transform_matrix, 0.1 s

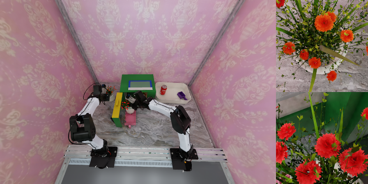R 361 120 129, 30 65 -70, 91 -41 1, 18. L 431 356 149, 64 0 -77, 1 -100 0, 49. Camera -100 40 889, 63 2 -78, 2 -100 0
right matrix: 0.285 0.911 0.298 0.361 0.643 -0.412 0.645 0.120 0.710 0.008 -0.704 0.129; gripper: 0.018
left matrix: 0.772 0.006 0.636 0.431 0.007 -1.000 0.000 0.356 0.636 0.004 -0.772 0.149; gripper: 0.049

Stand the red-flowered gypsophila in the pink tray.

right matrix: 0.285 0.911 0.298 0.360 0.643 -0.412 0.645 0.120 0.710 0.008 -0.704 0.128; gripper: 0.050
left gripper: 0.050
